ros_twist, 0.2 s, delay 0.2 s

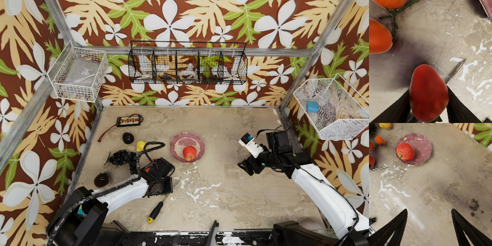R 286 -205 167, 45 37 -81, 66 -75 2, 83. L 216 149 28, 25 -18 -95, 8 -98 20, 57. Camera -96 72 885, 63 -2 -78, -1 -100 1

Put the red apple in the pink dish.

right_twist: {linear: {x: 0.002, y: 0.000, z: -0.001}, angular: {x: 0.00, y: -0.02, z: -0.01}}
right_gripper: {position: 0.084}
left_twist: {linear: {x: 0.000, y: 0.000, z: 0.000}, angular: {x: 0.00, y: 0.00, z: 0.00}}
left_gripper: {position: 0.052}
